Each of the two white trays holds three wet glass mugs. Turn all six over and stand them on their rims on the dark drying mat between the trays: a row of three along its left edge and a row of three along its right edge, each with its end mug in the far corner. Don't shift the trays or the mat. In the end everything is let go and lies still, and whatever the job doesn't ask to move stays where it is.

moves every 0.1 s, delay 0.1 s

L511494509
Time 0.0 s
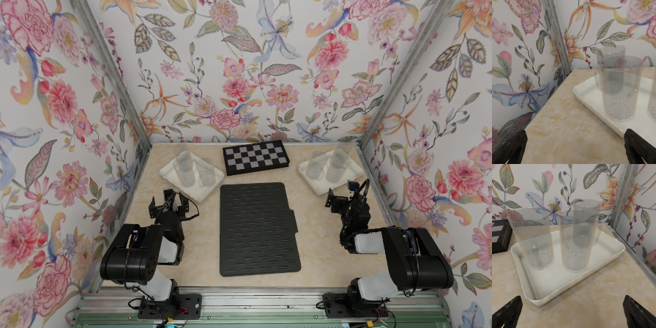C551 R601701378520519596598500480092 L423696372466513593593517532092

L523487517
L530481524498499498500
L527478524497497497500
L517485517492494495500
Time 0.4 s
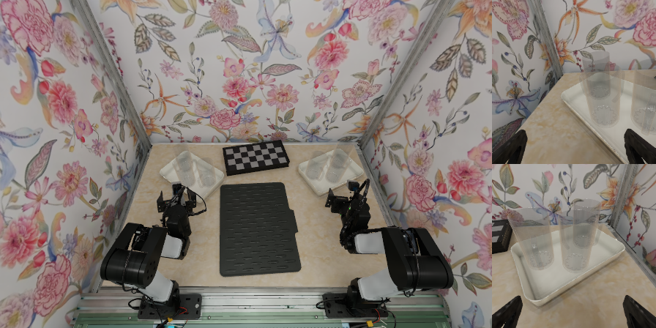C551 R601701378520519596598500480092 L433691379470513594595516528092

L511495511487494494500
L509501508484494493500
L509502508483494492500
L512502508482494491500
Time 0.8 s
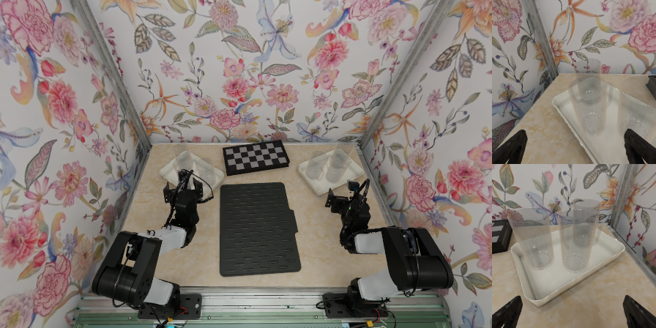C551 R601701378520519596598500480092 L438687384468524591594513530092

L512501508482495491500
L513499506481495491500
L513499506481494490500
L515501506479494490500
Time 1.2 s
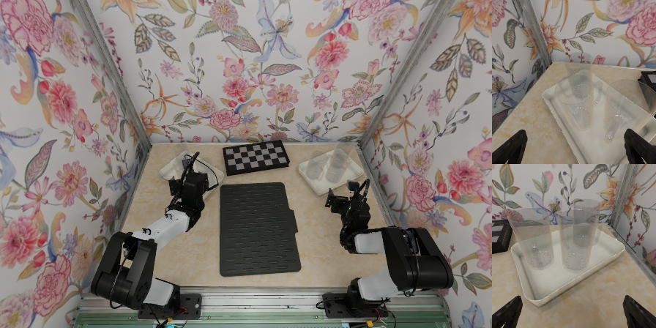C551 R601701378520519596598500480092 L444683389468540586595508531092

L516505506478494490500
L517507505476495490500
L519505504476495489500
L521503504475496489500
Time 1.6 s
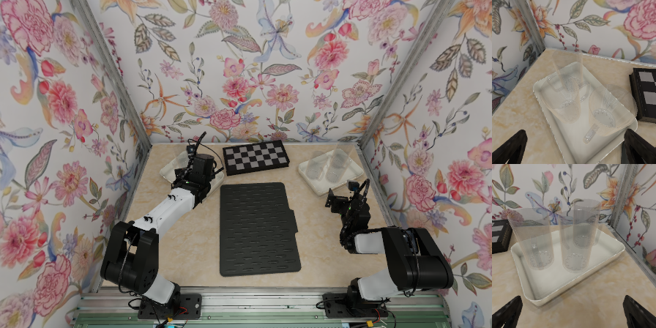C551 R601701378520519596598500480092 L450681394470557576594503535092

L521503503475496488500
L520506502474496488500
L520509500474496489500
L516517501474495489500
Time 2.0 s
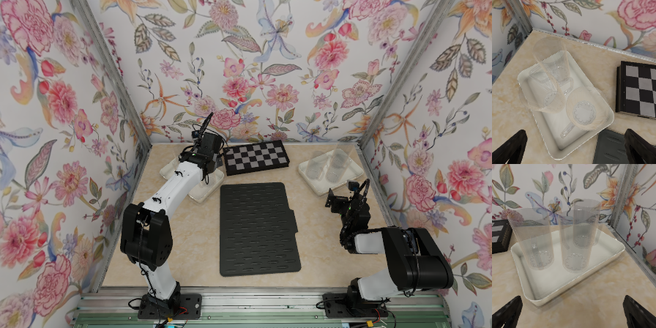C551 R601701378520519596598500480092 L458678401477573564593498537092

L512524501473495489500
L504533499473495489500
L497538496474496489500
L491530490480496493500
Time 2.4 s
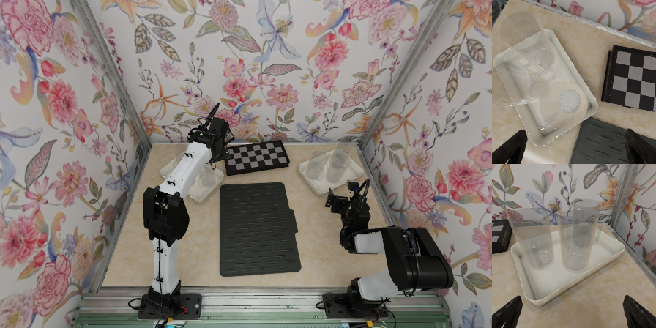C551 R601701378520519596598500480092 L464684405485587546591495540092

L492517488487497496500
L497506489493498498500
L499500493496499499500
L499498496
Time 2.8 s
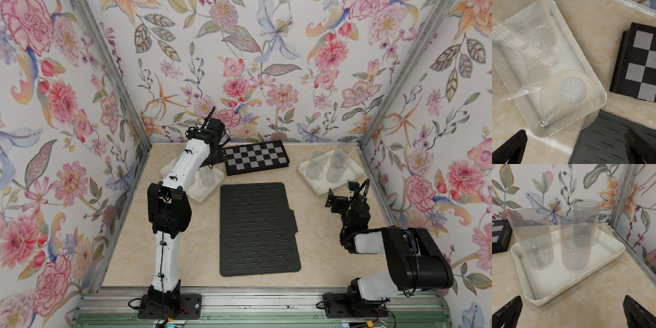C551 R601701378520519596598500480092 L462689403487592537591496542092

L498498497
L498500498
L498504498
L498504499
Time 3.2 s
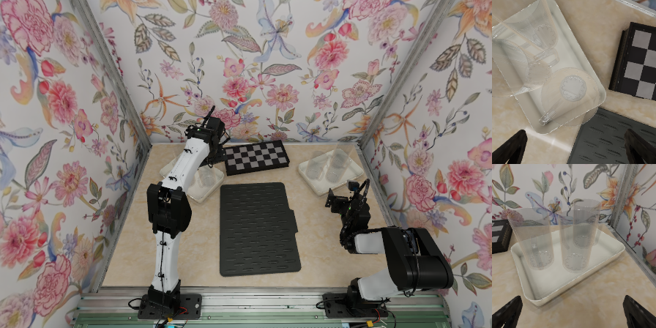C551 R601701378520519596598500480092 L462688402487593536590496543092

L499502500
hold
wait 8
R493496498499498505500 L496518511
R485492496498495509500 L492536521502500499500
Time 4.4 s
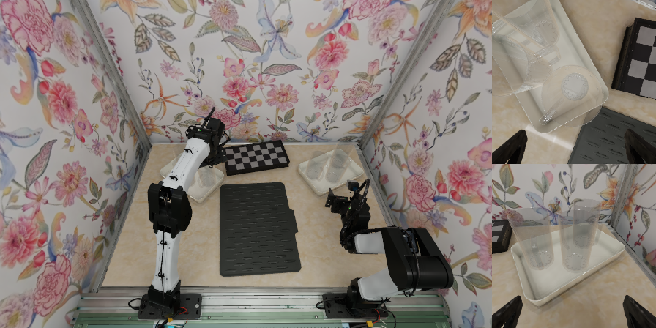C551 R601701378520520596598500480092 L462689402487593535590497543092

R474485493496491518500 L489549525
R464480491494487524500 L490556524
R457480490492484530500 L495545521
R454483489489483533500 L499532518502504500500
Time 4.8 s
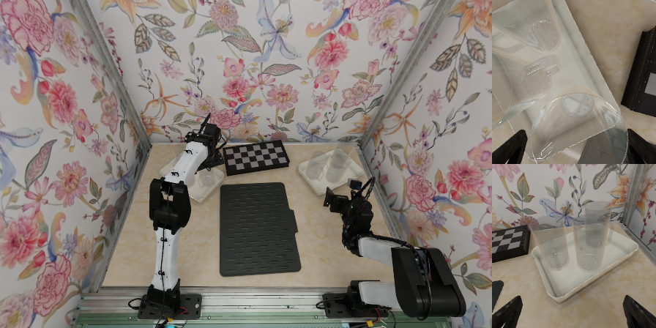C551 R592693376507522597598518489092 L457704408486593534589496546092

R451489487486482534500 L501518512502504500460
R450489485485481535500 L502511506501503500460
R449486484486481536500 L502504500499503501460
R450481484487481536500 L502500496498503501460
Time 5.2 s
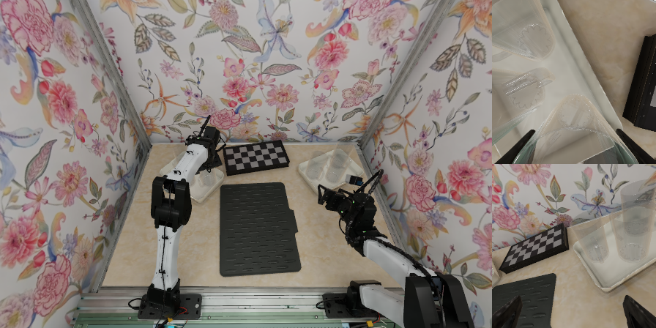C551 R578689373482530594588548502092 L457706411487592537589495545073

R449477484488481536500 L502489493498503501460
R450472485489481536500 L502478491498503501460
R450469485490481536500 L502463490502501495490
R451466485491481536500 L502451489506500489490
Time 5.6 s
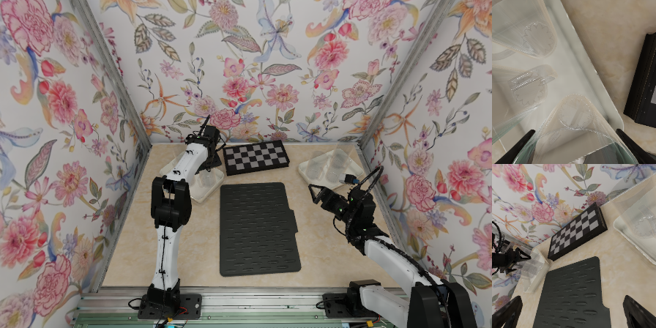C551 R564685369459530586569572508092 L457704410487593535589495545073

R451463485492481536500 L504446486511498481490
R451460486493481536500 L506440485516495474490
R453459487494482536500 L514443484519495469490
R455458488495483535500 L523449487520496466490
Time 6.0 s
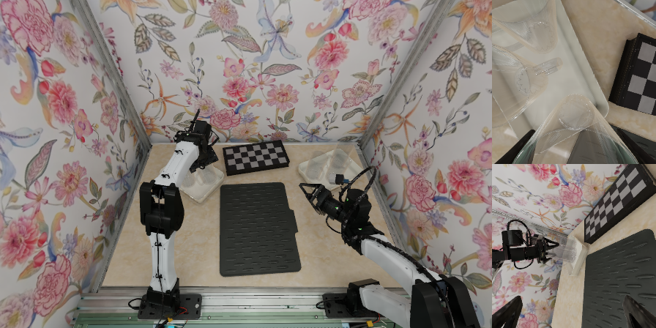C551 R546678363434519573535593507092 L457690405503590543584474549073

R462460489496485532500 L533456489520498464490
R468464489497487528500 L539460489520500463490
R473471497499492519500 L543461488520502462490
R474478504500495512500 L545459487520503461490
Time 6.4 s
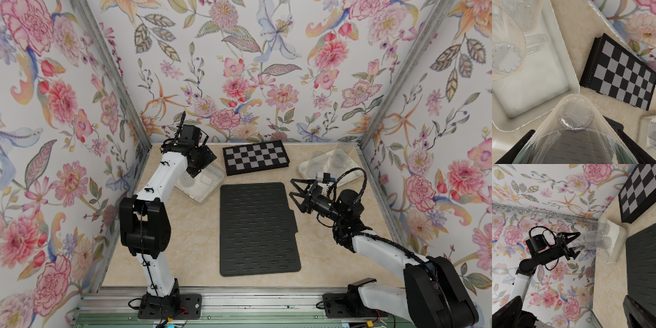C551 R533669360422504562508600504092 L465683398527580554568445548073

R476483511501498506500 L546457487520505460490
R478481517502501504500 L548455486520507460490
R488482514504502503500 L550454484519511460490
R495485510504503502500 L552453482519514460490
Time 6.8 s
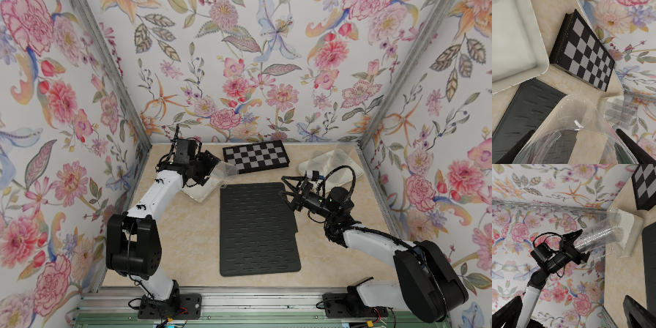C551 R525668362419502559504600502092 L475679392552560561544420542073

R500489506503503502500 L553450479519517461490
R500489505503502502500 L556449474518520462490
R499489504503502502500 L556446472518523464490
R499489504503501502500 L553445469517525466490
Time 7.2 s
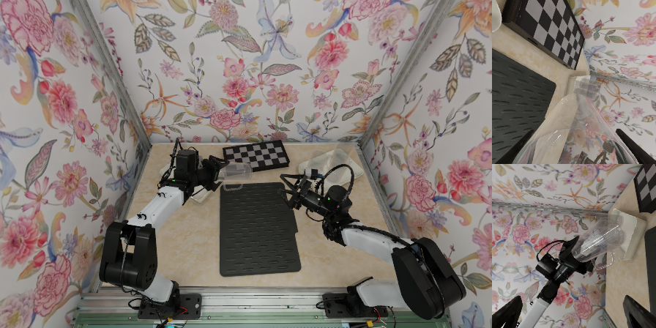C551 R526667363420502560504600503092 L488674386574534557517407533073

R499491503502501501500 L547447469517523472490
R499494502 L542452469515522477490
R500498501 L530462476513517484490
L518472483510512490490
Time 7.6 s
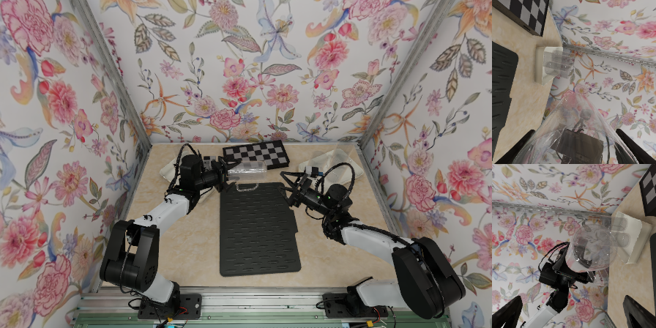C551 R525665364421500561503600505092 L499663379588511545500403524073

L510482488508507494490
L507488490507505496490
L506491491506504497490
L506492491506504498490
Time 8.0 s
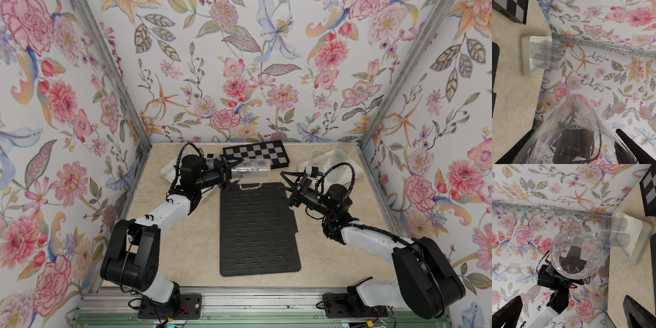C551 R525665364421500561503600505092 L500660378590506543496402521073

L506493492505504499490
L504493494505503499490
L502494496503501499490
L500496498
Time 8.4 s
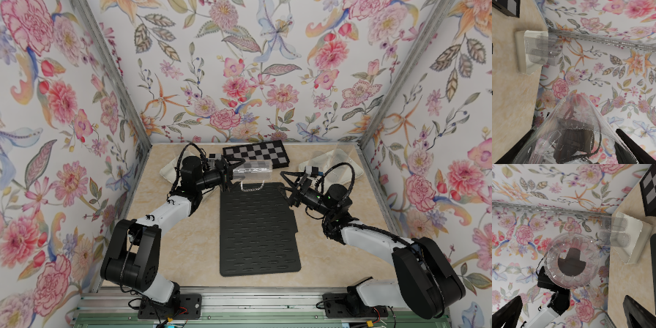C551 R525665364421500561503600504092 L502659376591503540496402518073

L500497499
L499497500
L499497500
L499498500
L499498500
L499498500
hold
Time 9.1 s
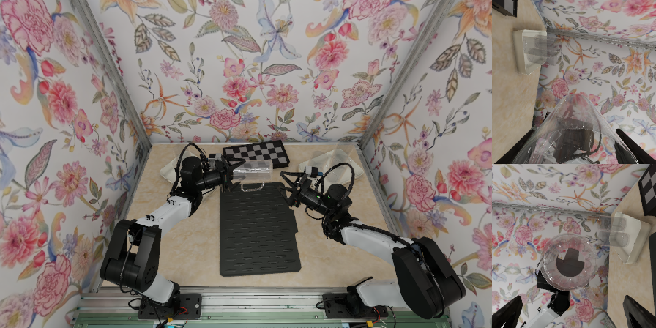C551 R525665364421500561503600504092 L502658376592503540495402517073

hold
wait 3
R497497501501499501500
R495494502
R493492503502499501500
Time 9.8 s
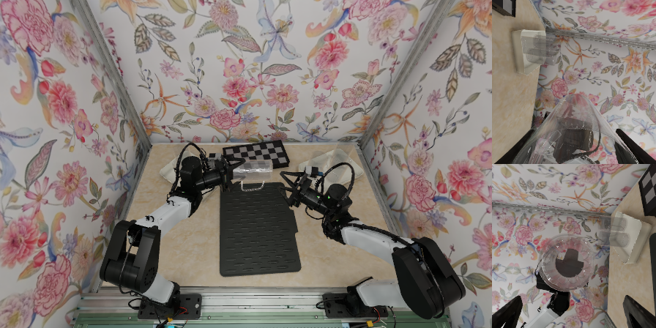C551 R525664364421499561503600505092 L502658376592502540495402517073

R491494503
R480499511
R471502519
R466503525499500500500
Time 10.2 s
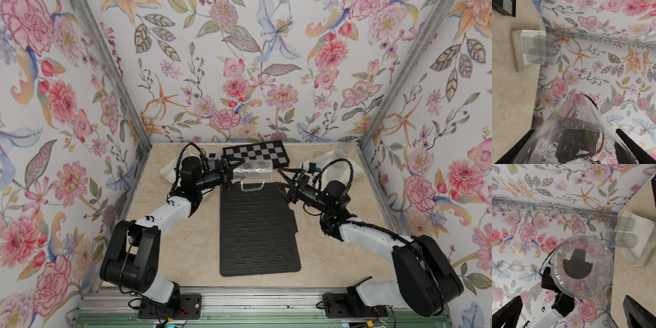C551 R520661367419497559501600507092 L502658376592503540495402517073

R467503526
R474503522
R479502518501503500500
R488503512501503500460
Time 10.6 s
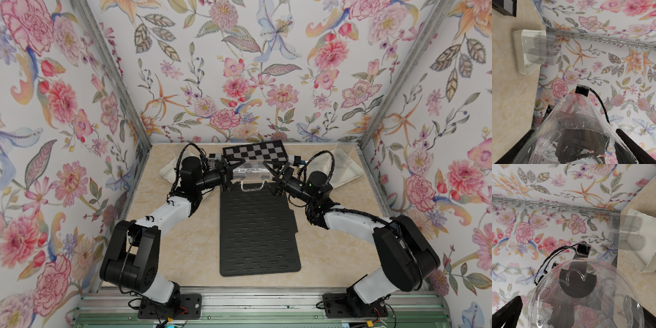C551 R510660373418497558501600507092 L502658376591503540495402517073

R495505508501503499460
R498499504502502500460 L500502500
R498498503502502500460 L501502500
R498498503502502500460 L501502500
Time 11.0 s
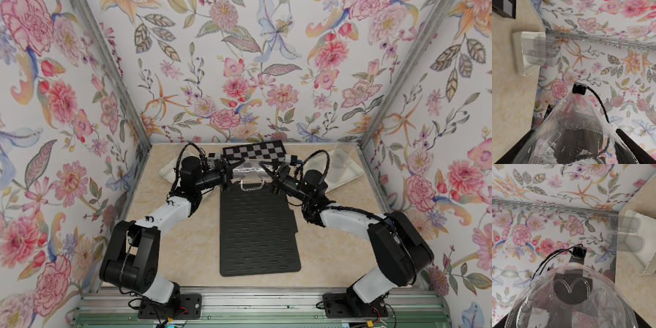C551 R509662374419499558502600505073 L502658376591502541495402517073

R498498503502502500460 L501502500
R500498502 L501502500
R502498501 L501502499
R502498500 L501502499
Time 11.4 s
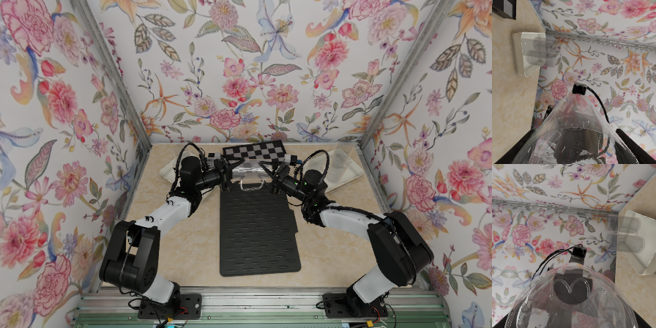C551 R509662374419499559502600505073 L501658376591502541495402517073

R503498500 L501502499
R503498500 L501502499500501500519
R504499500 L501502499500501500519
R514502500502502498490 L482502492499501502517
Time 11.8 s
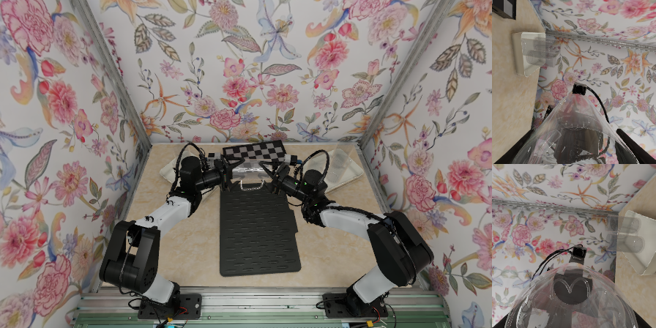C551 R509662375420499560503600506073 L502658376591502541495402517091

R524505498500502497490 L462503487499499503500
R528504502501505493490 L455500488501498508500
R528501506502507489490 L457494494505498513500
R523503508503508483490 L468497498506500517500
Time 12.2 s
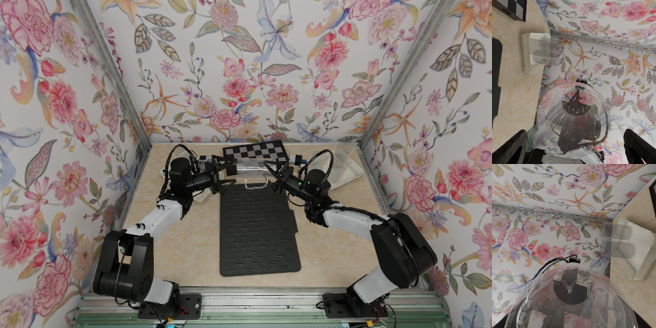C551 R515663377423502564509599507073 L491658373590507542499402518091

R521510511502509478490 L472501502506500520500
R520519516501510472490 L471514504503500523500
R520529518499510467490 L470523505501499525500
R519533517498508464490 L467528508501499529500
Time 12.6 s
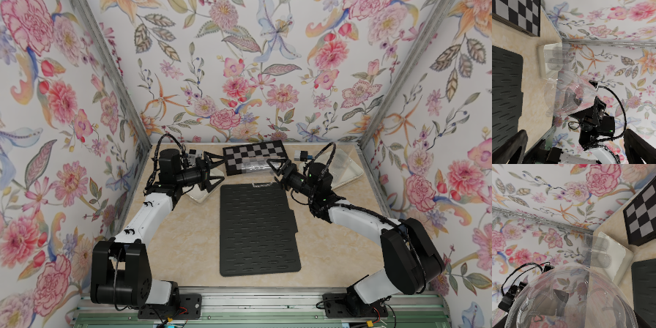C551 R520667382432518571533594507073 L484657375588521542518402512091

R519536516497507463490 L463534511500499532500
R519540517496505461490 L457537515500498537500
R520544517494503460490 L453537516501498540500
R521545516493501460490 L450537516502498542500
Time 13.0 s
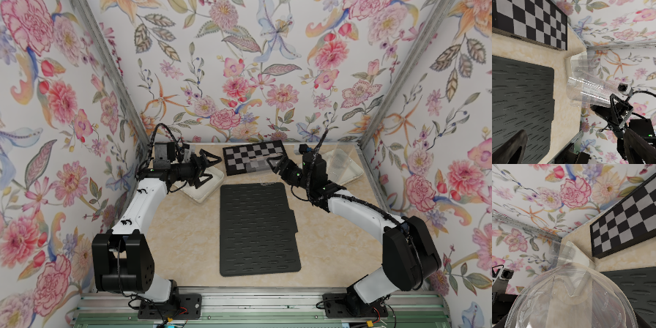C551 R525674389447540575564576505073 L474665381577545545545411510091

R521542514493499460490 L447536516502497543500
R520542510492497460490 L445535517502497543500
R519541508491496460490 L443533519502497544500
R518542503490494461490 L442531521502497544500
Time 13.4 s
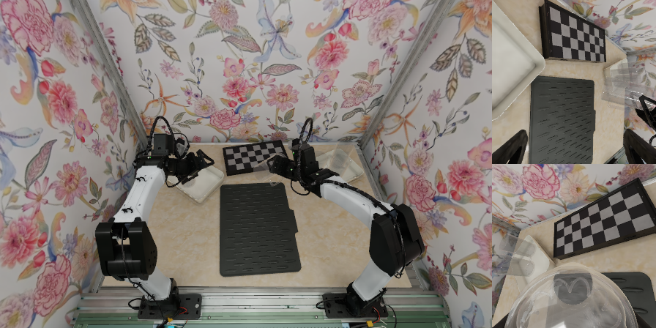C551 R531683396465559573588547504073 L462675387555568548575434508091

R515543499489493462490 L440529522502497544500
R514541496489492465490 L441526522502497543500
R514538494489492468490 L442524522503497543500
R513539493490494475490 L446520520503497538500
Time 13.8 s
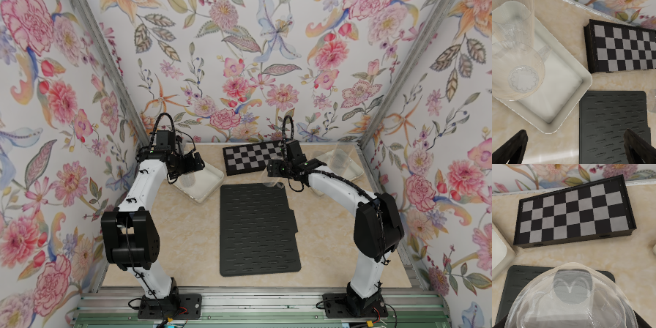C551 R534693398483573566598514510073 L447684393525583550594467509091

R513540493491495481490 L449515521504497534500
R511537493493497488490 L462509516503498524500
R508533494495499493490 L474506510502498516500
R506524494497500496490 L483503506501499510500
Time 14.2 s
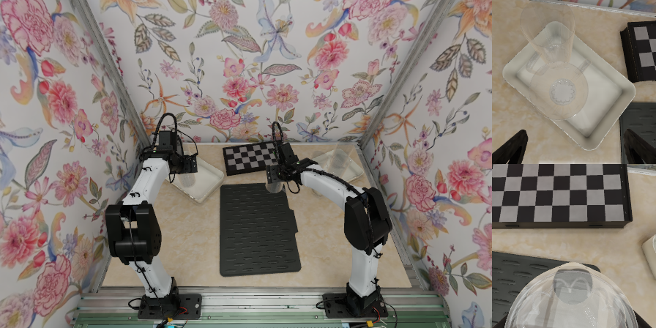C551 R536701397491578562599500514073 L438688397505585553599489508091

R505518494497501498490 L487502504500499507500
R504515495497501499490 L489503502499499506500
R504513495497501500490 L490503502499499505500
R504513495497501500490 L491503502500499504500
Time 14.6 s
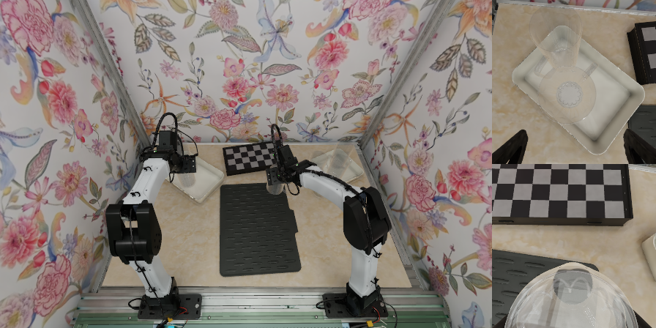C551 R537702397492578562599498515073 L436689398502585553599492508091

R504514495497501500490 L494501502
R504512495497501500490 L495499501
R503507497 L497500500
R501503499
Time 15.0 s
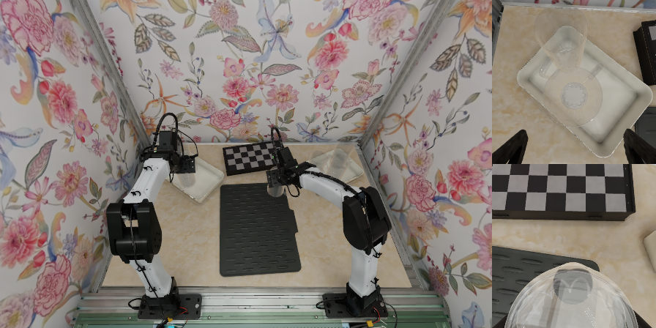C551 R537705396493579560599498515073 L435689398499585553600495509091

R500502499
R500502499
R500502499
R500502499
R499502499
R499502499
R499502499
R499502499
R500502499
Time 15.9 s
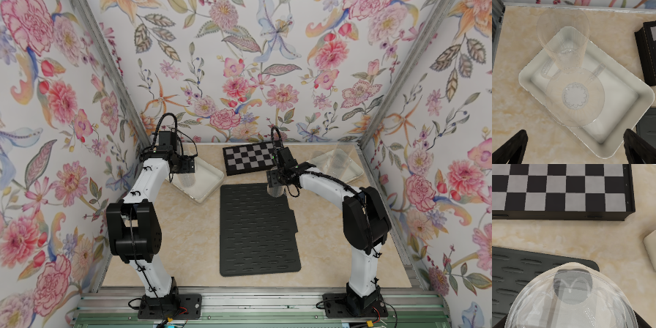C551 R537705396493579561599498514073 L434689398499585553600496509091

R500502499
R500502499
R500502499499500500520 L499512513
R500503499499500500520 L497525527502500499500
R502489487498500500518 L496535535503500500500
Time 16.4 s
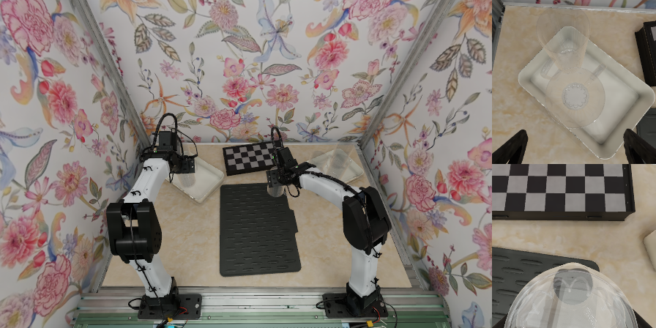C551 R537705396492580560599499514091 L434692400499585553599496509091

R505472475 L495536537503499500500
R506461472502504509500 L497524532504500500500
R504450473506507520500 L498515529505500500500
R504449479509511529500 L498502522505500500460
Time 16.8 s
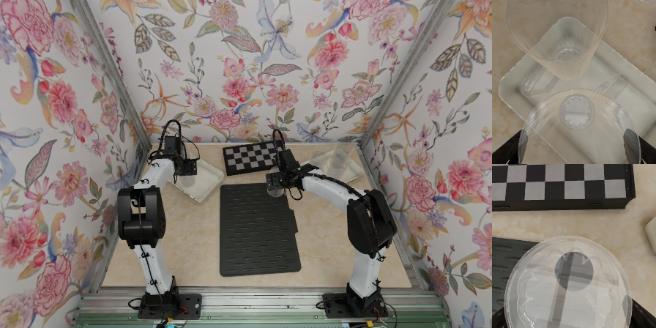C551 R539702388489580559599505511091 L433706407499586551599496510091

R503453487510513534500 L499494517505500500460
R500459489509512536500 L501493508503500500460
R497459490508511537500 L502494503501501500460
R492457488508508538500 L502483501501501500460
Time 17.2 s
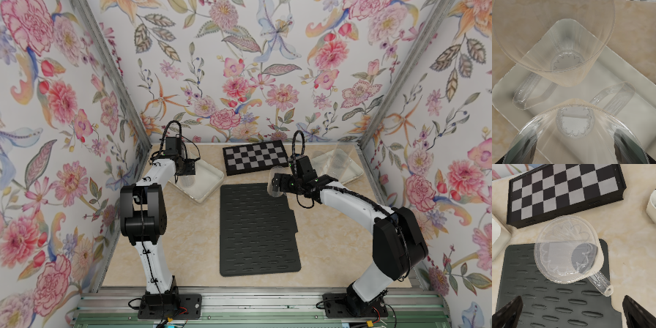C551 R539696382476573564595532500091 L433707409499585552599495510073

R490453487509506539500 L502471499501500500460
R491451486508505540500 L502452497505499495490
R493449485508504541500 L502435496510497490490
R493447484508502541500 L503420495516495481490
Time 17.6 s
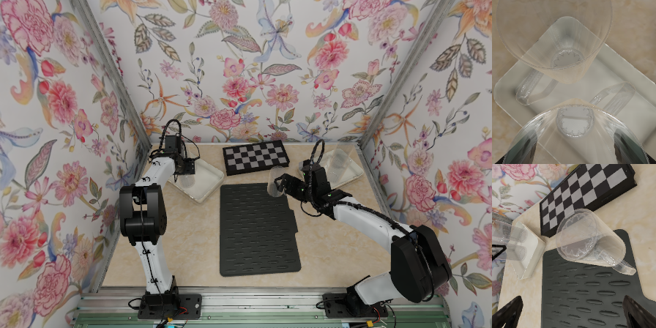C551 R537690375458560569577563492091 L433704407500586551599494510073

R494446483507500541500 L504411496520493475490
R494444481507496541500 L517415493521493469490
R495443479507494541500 L530425489520495466490
R495442476506491540500 L548443484518498464490
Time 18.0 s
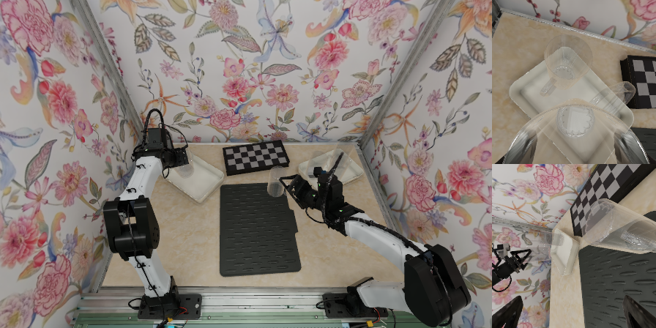C551 R535681368439537570543590490091 L434680405515574566593467516073

R495441474506489539500 L557456481516500462490
R495442474506487534500 L563465482515501461490
R496445474506487529500 L569465484515503461490
R489454487506490519500 L570463484515505460490
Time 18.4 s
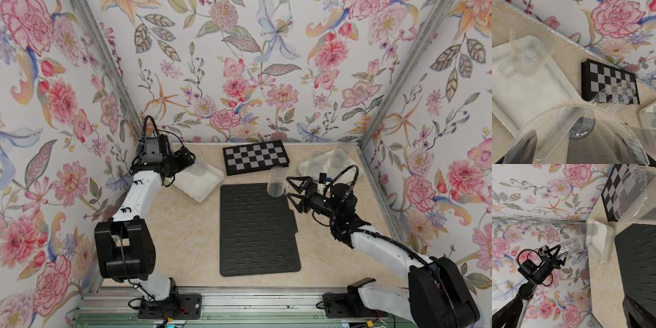C551 R533671361425514564511599490091 L450676396536560572576436516073

R482464499506494511500 L568459485515506460490
R478474509505497505500 L567457484513508460490
R477478514504499502500 L567456483512509460490
R486477512506501502500 L568455481510512460490
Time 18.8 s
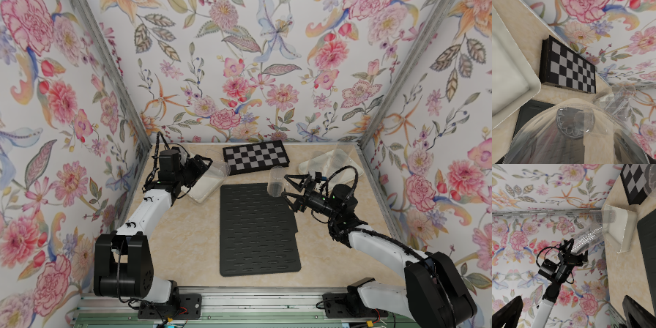C551 R527667361419509558503599489091 L470674389556540572549413511073

R495476509507503502500 L567456478509514460490
R500479506507503501500 L565454478507515462490
R500479505507503501500 L563454477507517464490
R500479505507502501500 L556456479506515469490
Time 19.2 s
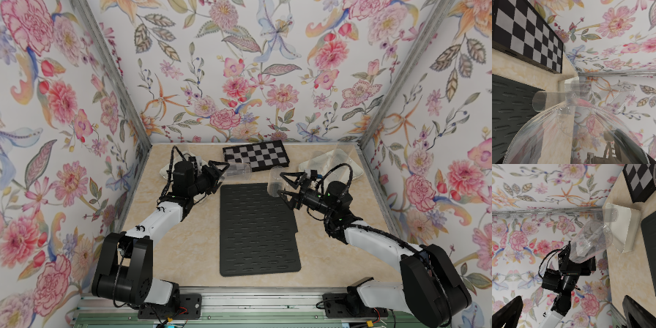C551 R525667362420509559503599489091 L487670383572521566521403509073

R500479504507502501500 L549463481505514474490
R500482503506502501500 L532470487504509483490
R500488501504501500500 L517474493505506489490
R501493500503501500500 L507477497506503493490
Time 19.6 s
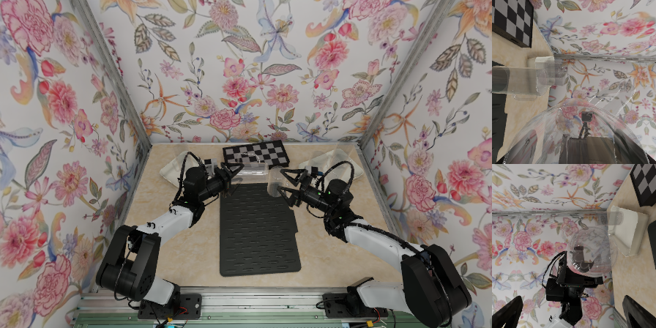C551 R525663364421506560501600492091 L501664377582505557500400508073

R501495499 L505481498505502495490
R501497499 L505484498505502496490
L505486498505502497490
L504488498505502497490
